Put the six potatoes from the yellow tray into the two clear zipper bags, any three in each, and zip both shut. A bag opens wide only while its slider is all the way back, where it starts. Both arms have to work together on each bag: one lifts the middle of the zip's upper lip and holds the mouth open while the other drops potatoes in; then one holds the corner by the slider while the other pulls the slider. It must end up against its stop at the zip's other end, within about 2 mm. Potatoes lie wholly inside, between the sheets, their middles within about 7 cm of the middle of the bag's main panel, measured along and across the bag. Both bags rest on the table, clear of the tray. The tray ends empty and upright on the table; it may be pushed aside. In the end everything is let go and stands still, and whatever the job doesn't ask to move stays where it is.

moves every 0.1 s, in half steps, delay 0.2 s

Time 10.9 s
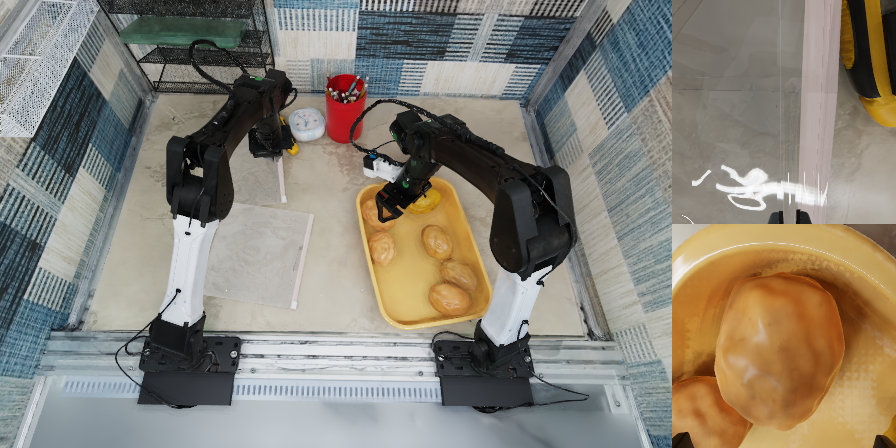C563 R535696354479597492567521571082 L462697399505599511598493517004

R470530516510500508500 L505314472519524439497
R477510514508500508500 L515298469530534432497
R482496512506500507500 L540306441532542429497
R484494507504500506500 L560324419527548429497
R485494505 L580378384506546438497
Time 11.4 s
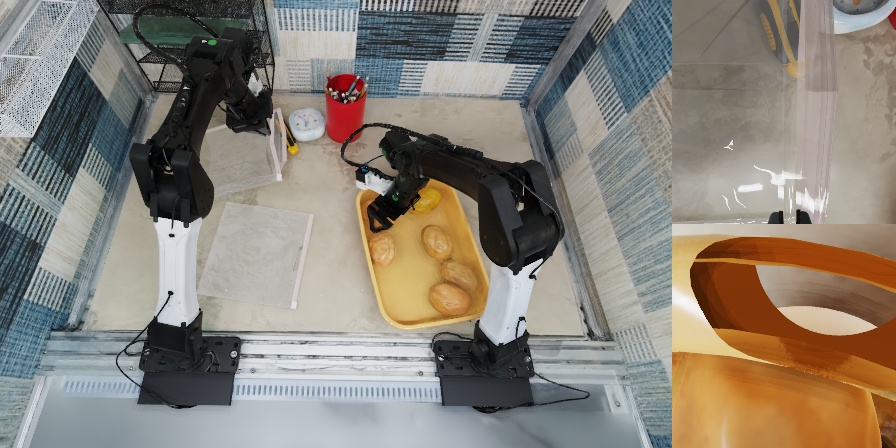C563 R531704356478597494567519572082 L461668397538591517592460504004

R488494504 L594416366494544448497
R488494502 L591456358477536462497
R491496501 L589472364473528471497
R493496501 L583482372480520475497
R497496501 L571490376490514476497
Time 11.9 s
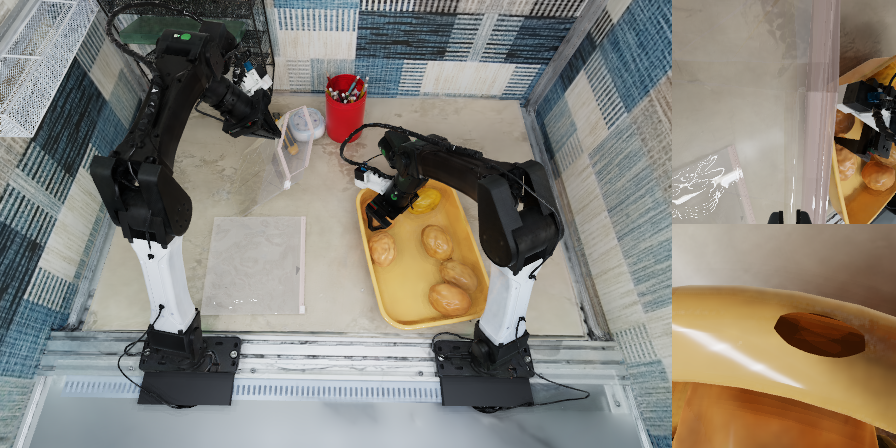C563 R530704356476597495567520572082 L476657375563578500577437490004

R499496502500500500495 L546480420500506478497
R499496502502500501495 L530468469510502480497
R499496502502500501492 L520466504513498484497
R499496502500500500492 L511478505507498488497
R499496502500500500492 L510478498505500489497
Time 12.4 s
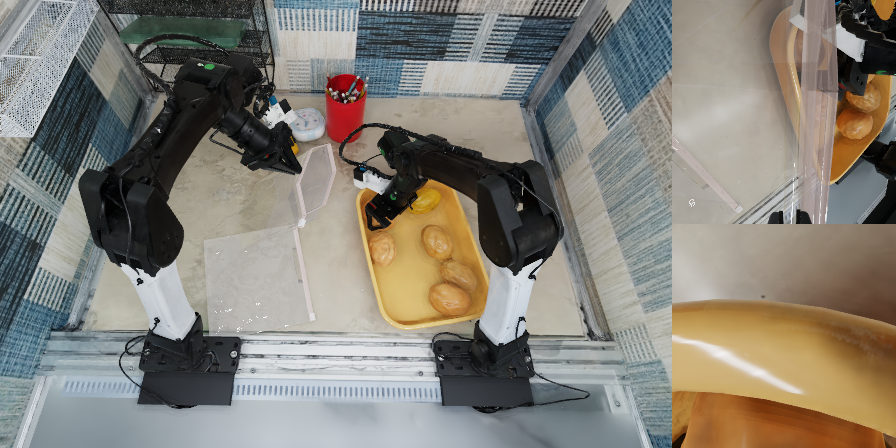C563 R530704356476597495566520572075 L484658359567574490573433490004

R501498503501500498492 L509480495505500489497
R501498503501500498492 L507482494504500491497
R501498503501500498492 L504484495505500493497
R502498501501500498492 L501486498
R503500499501500498495 L501494498
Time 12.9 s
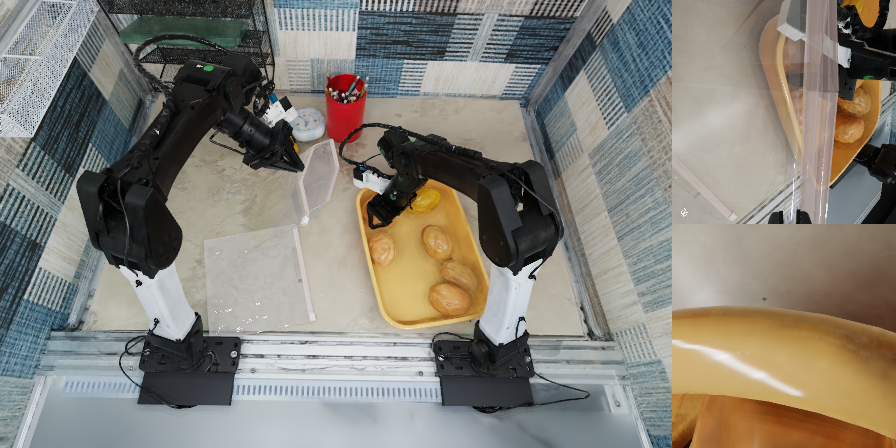C563 R529704356475597495566521572066 L486656359570571491570430489004

R503500499501500498495
R503500499501500498506 L498504499
hold
hold
hold
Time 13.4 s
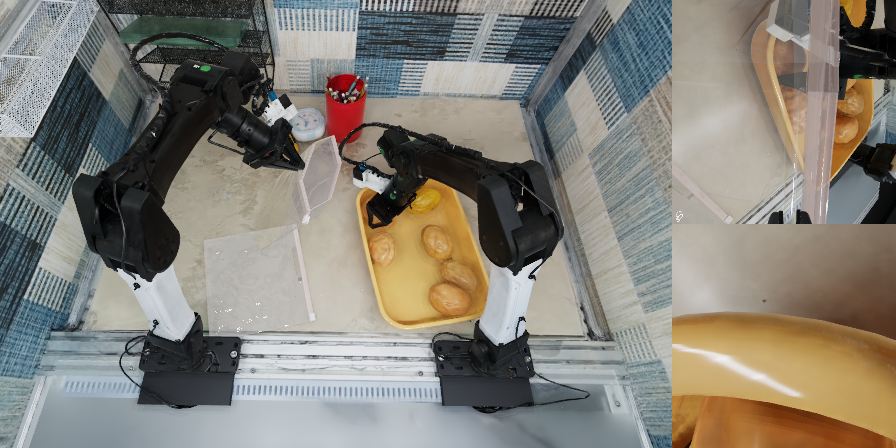C563 R529704356476597495566520572065 L486655359571570492569429488004

R510462502
R518426503
R516378502500504504500
R514344502501510509500
R500342485493530521500
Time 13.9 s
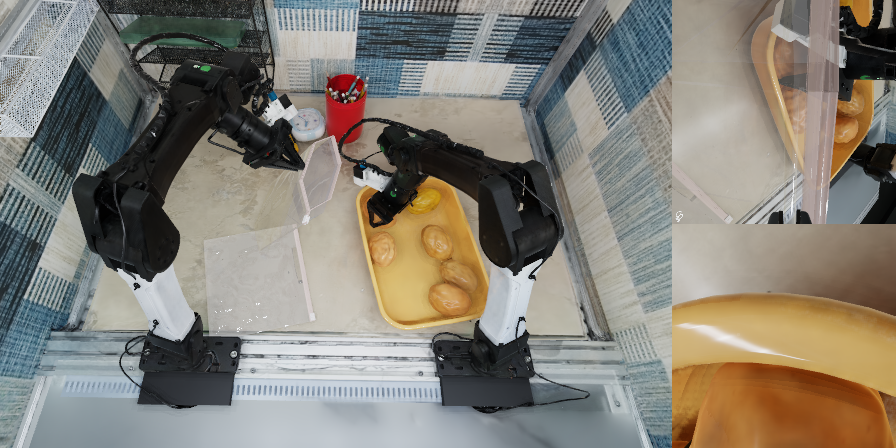C563 R530698357476597494567520572065 L486655359571570492569429488004

R486356466484550533500
R474380448477564540500
R465390449475572546500
R457392456475578550500
R453392461474578552500
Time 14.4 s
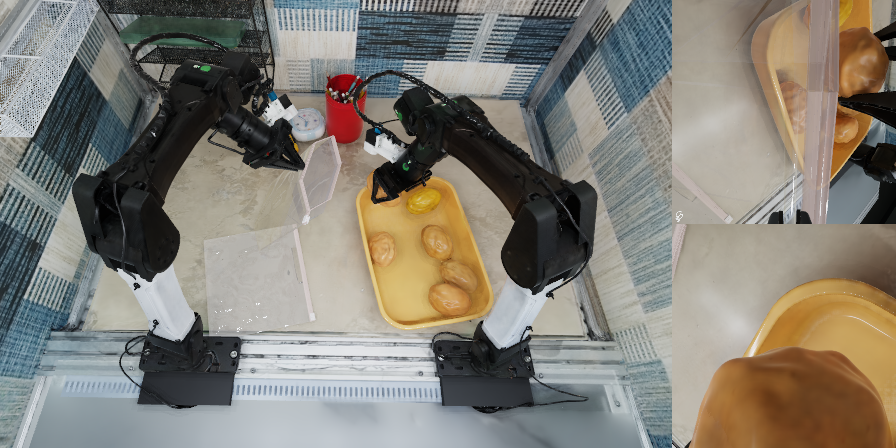C563 R528672355463593501577530556065 L486655359571570492569429488004

R425394473476576553500
R397396481480574553500
R363420491484558543500
R346442506487546536500
R371482525494536526500
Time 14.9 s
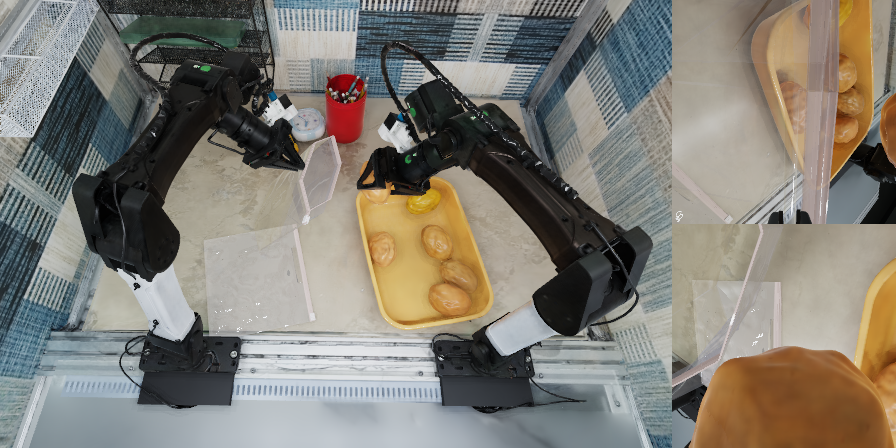C563 R514651345441580512581558510065 L486655359571570492569429488004

R400508543499528517500
R435534547504522512500
R451548545505516509500
R467536532508510508500
R475516529508506508500
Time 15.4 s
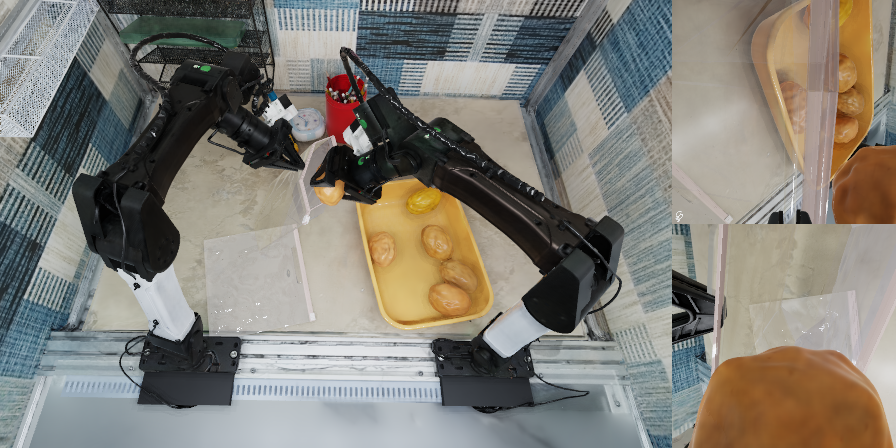C563 R496654346437576515577564495065 L486655359571570492569429488004

R483498525510504508514
R486494523510502508513
R488498519508502506508
R491498518508502506500
R494502515507502503500
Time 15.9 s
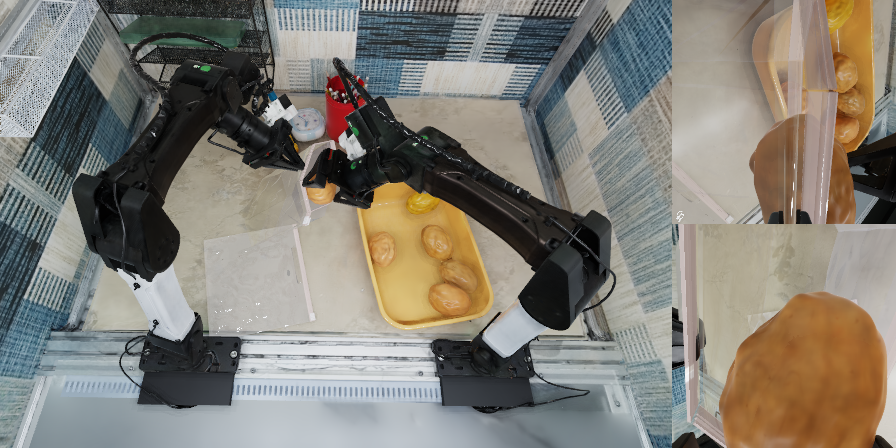C563 R494656348436575517575566494077 L486655359570571492570429488004

R496504509
R498502506
R498502504
hold
R501504498
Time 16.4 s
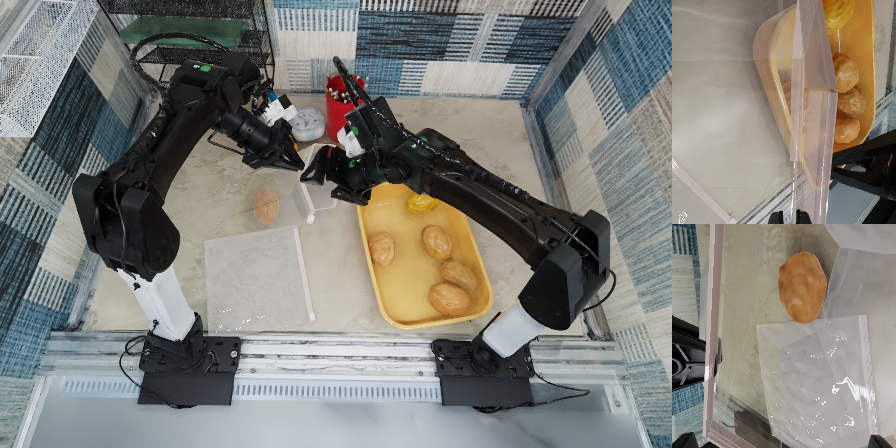C563 R493656350435573521574567496077 L486656359570571492570429488004

R501504498
hold
hold
hold
hold
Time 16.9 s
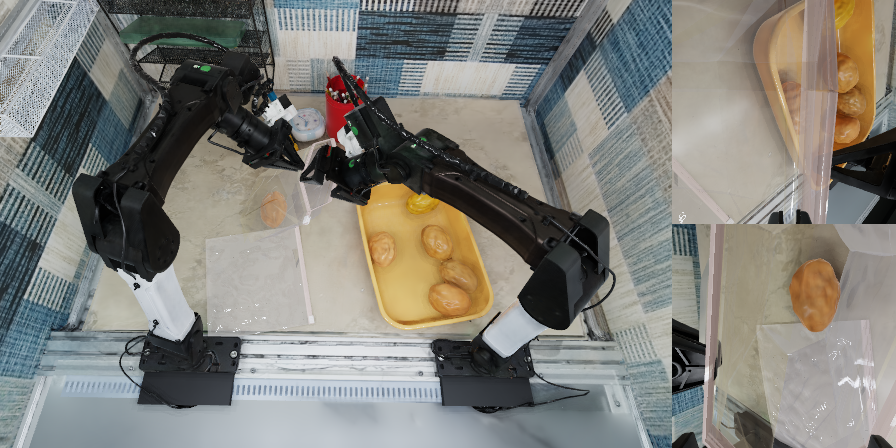C563 R493656350435573521574567496077 L486656359570571492570429488004

hold
R541468489500496496509
R582436480501494492509
R629438471506484481505
R660436464513476475500
R671468452517462464500
R670504440516452450500
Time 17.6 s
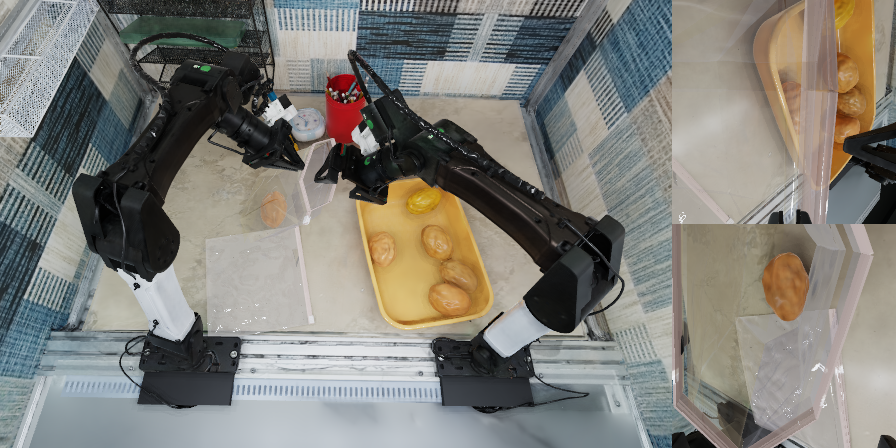C563 R508652349442579519580560498086 L486656359570571492570429488004

R654542440514442439500
R647566444516438429500
R638582449518436425500
R634582458521436424500
R630574467524438426500
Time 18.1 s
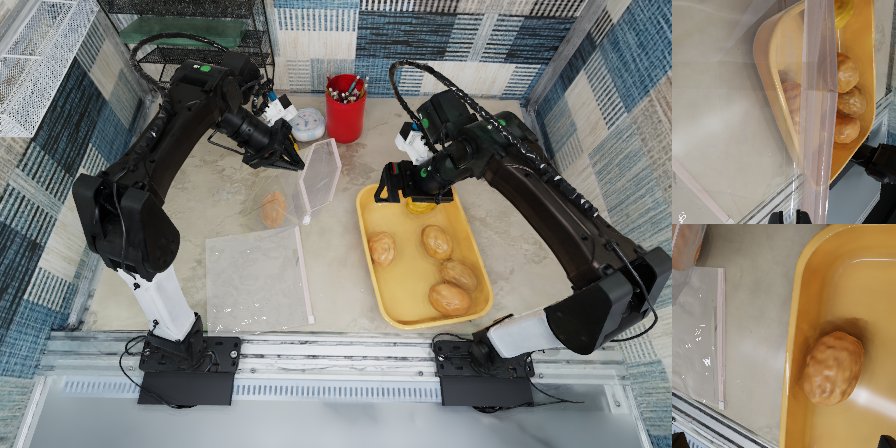C563 R536661341468594514592527528086 L486656359570571492570429488004

R630570478526440426500
R609572489525450439500
R584574500522458451500
R551544512519474469500
R527510520515484485500
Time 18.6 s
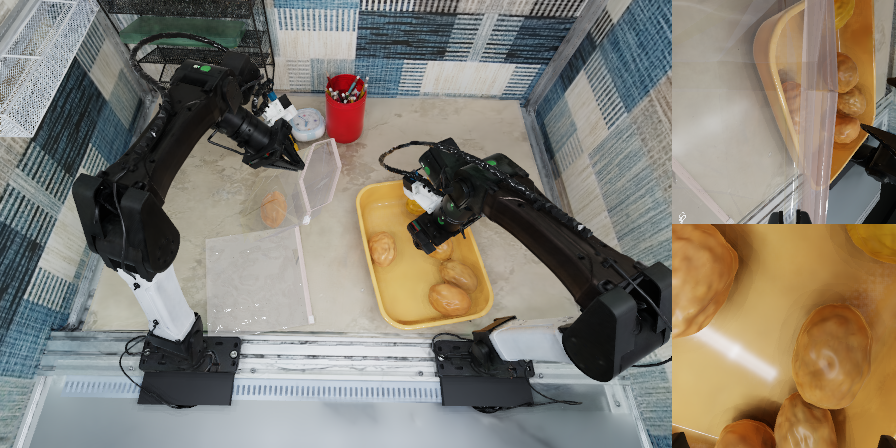C563 R555679333501599516581490558086 L486656359570571492570429488004

R511486522515492495500
R505484513511496500500
R507484505506500500500
R508486501
R507488499
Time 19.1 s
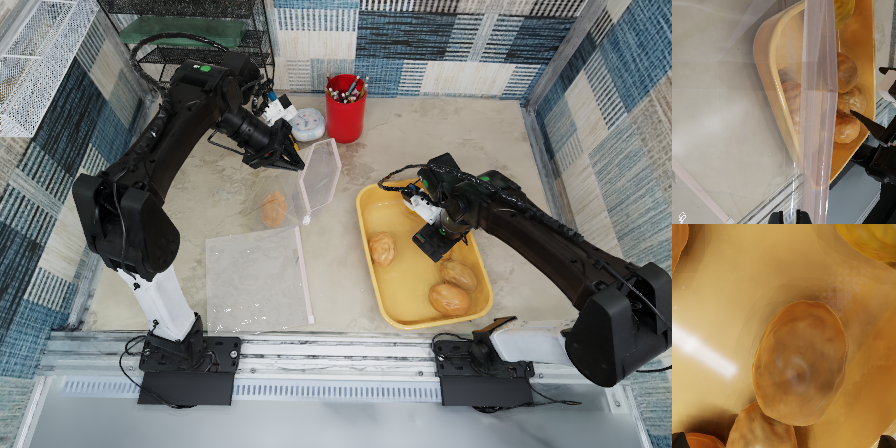C563 R559684335509597523574479564086 L486656359570571492570429488004

R505492498
R503496497
R502498496
hold
hold
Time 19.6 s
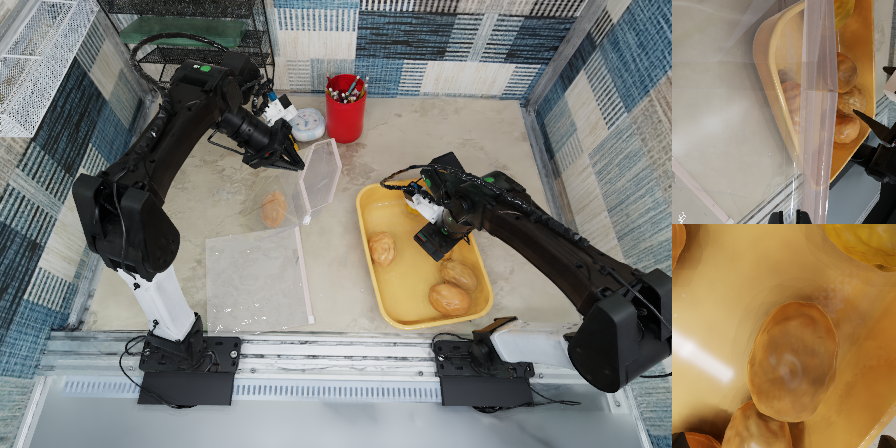C563 R560683335508597524574478564086 L486656359570571492570429488004

hold
hold
R498496504
R498496504
hold
hold
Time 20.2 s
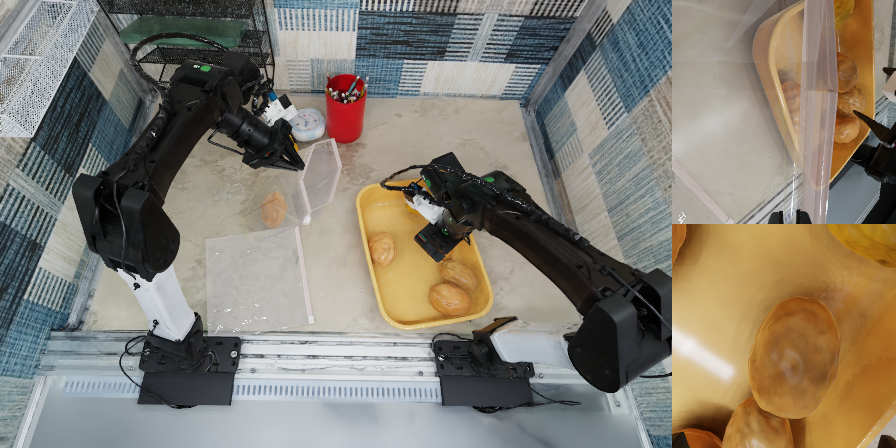C563 R560683335509597524574478564086 L486656359570571492570429488004

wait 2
R506524507503508497505
R513548512506518496505
R515572515507520494500
R517586518504518495500
R512586524503512497500
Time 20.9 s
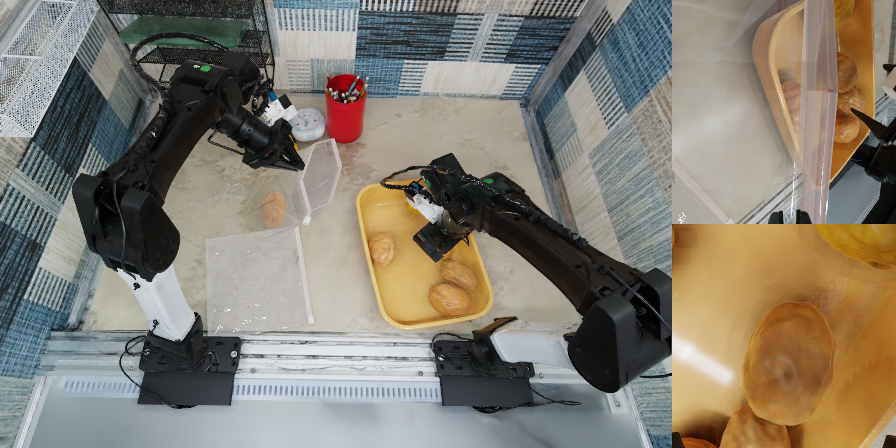C563 R562686336511596525576476560091 L486656359570571492570429488004

R510580528504508500500
R506570526506504500500
R504562521
R500544515
R501528509
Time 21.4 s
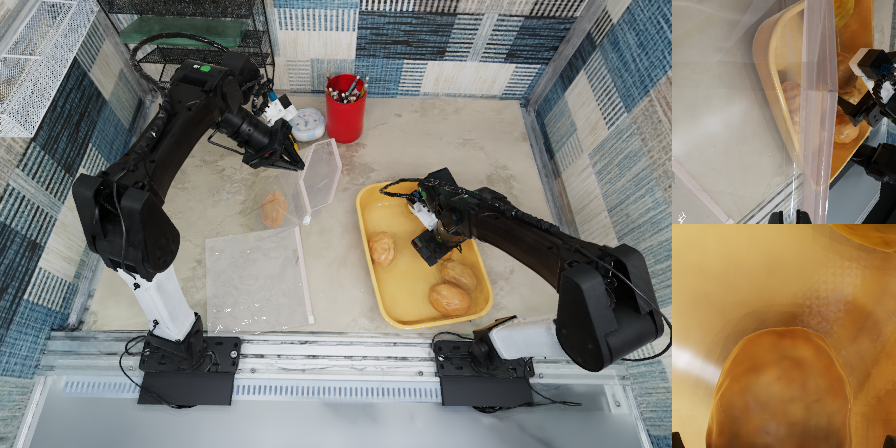C563 R564700339513596525580474554091 L486656359570571492570429488004

R500520504501498498495
R503518497499498497495
R505520493497498497492
R506520492495498496492
R505518493495500496492
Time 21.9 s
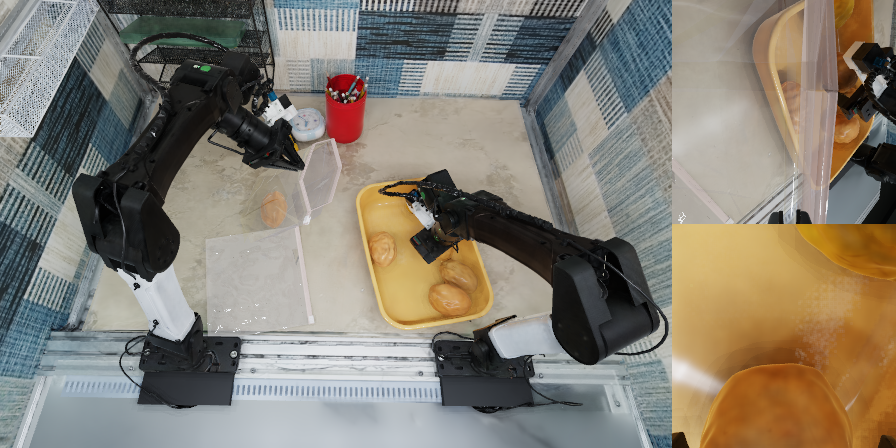C563 R563701341512595528580474554084 L486656359570571492570429488004

R504512495496500498492
R501504498498500499492
R501500498500500500492
R500500500500500500492
R500500500500500500492
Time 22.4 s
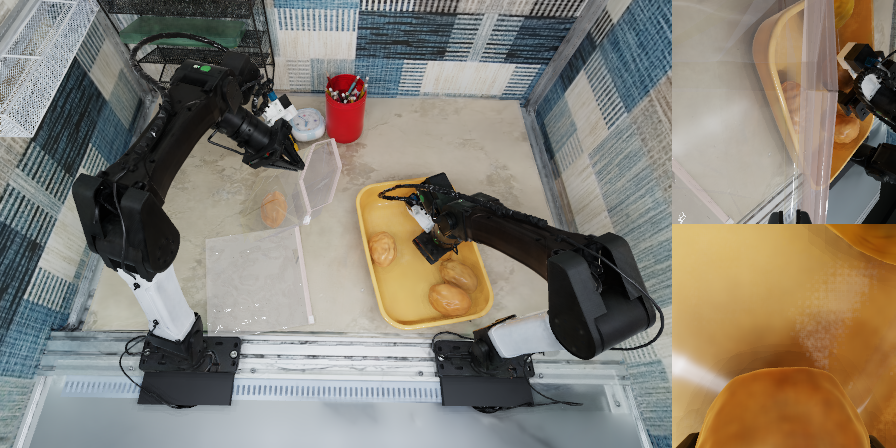C563 R564703341514596526579474555069 L486656359570571492570429488004

R500500500500500500492
R500500500500500500492
R500500500500500500492
R500500500500500500492
R500500500500500500495
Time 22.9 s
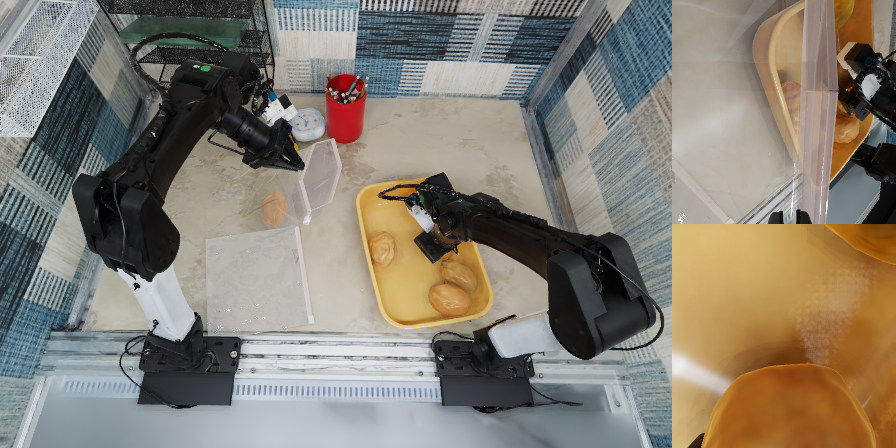C563 R564703341514596526579474555062 L486656359570571492570429488004

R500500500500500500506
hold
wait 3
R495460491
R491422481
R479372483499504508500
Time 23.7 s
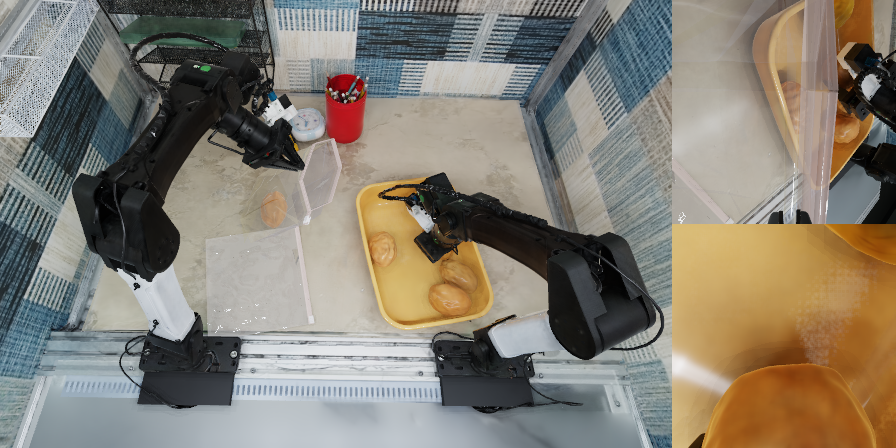C563 R564703341514596526579474555062 L486656359570571492570429488004

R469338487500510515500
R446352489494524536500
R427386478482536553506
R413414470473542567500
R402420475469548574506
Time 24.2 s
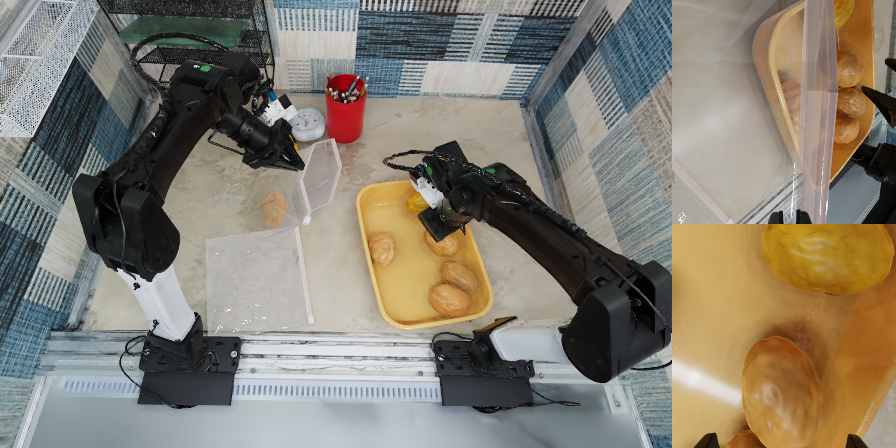C563 R557676343504595530586482547056 L486656359570571492570429488004

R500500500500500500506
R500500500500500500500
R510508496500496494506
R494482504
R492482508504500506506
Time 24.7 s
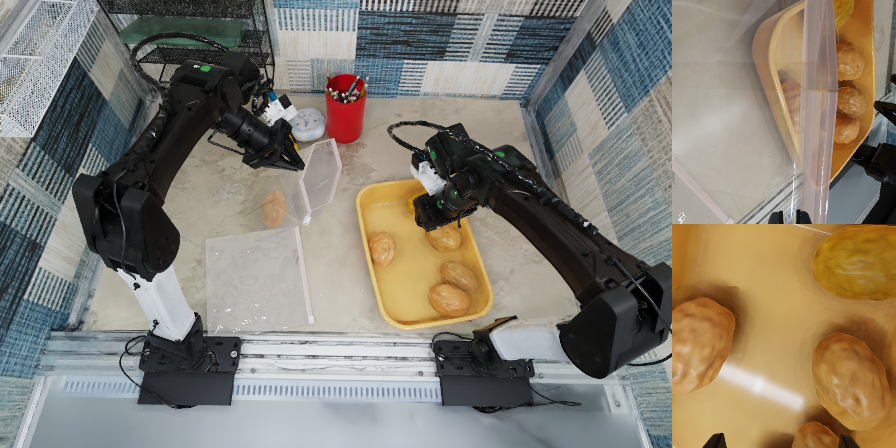C563 R551673341492597524592498539051 L486656359570571492570429488004

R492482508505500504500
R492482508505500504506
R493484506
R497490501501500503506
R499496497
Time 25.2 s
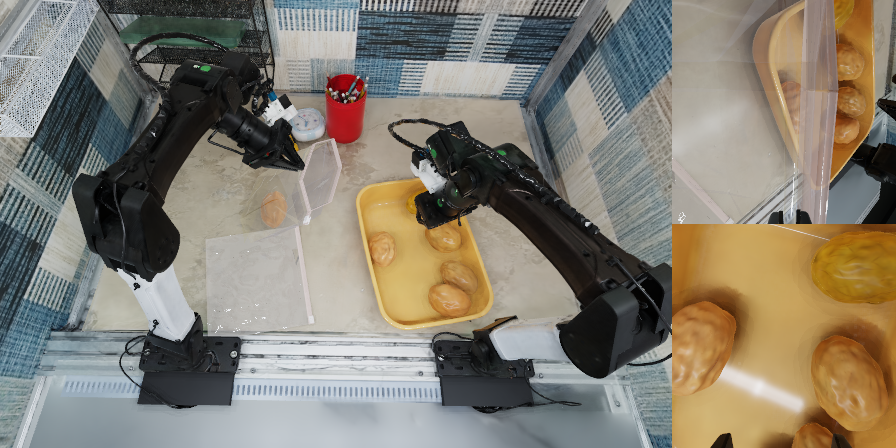C563 R551671343491596525592498539044 L486656359570571492570429488004

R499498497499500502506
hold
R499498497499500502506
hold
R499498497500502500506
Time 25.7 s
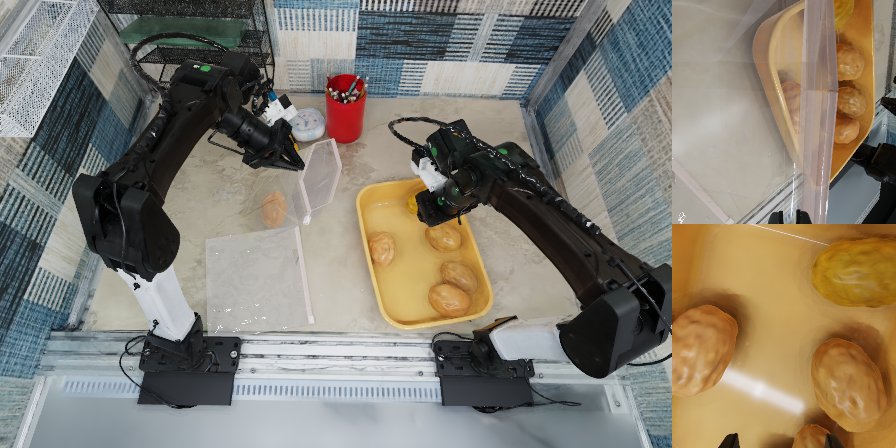C563 R551671343490596525592499539038 L486656359570571492570429488004

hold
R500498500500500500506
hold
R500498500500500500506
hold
